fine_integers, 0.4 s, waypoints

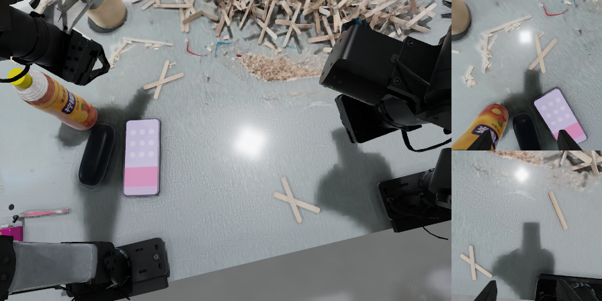R 135 -173 185, 22 3 -98, 10 -99 -1, 52. L 332 219 203, 20 -16 -97, -69 -72 -2, 57. Camera 11 6 707, 22 6 -97, -23 -97 -11
13482,-17284,18456,-30990,-1569,-3468,5204,33165,21927,20278,28205,-11317,3804,5719

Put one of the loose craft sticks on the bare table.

10194,-12988,14009,-31296,-1051,-2276,4466,34143,18719,15865,26645,-14793,2409,5021
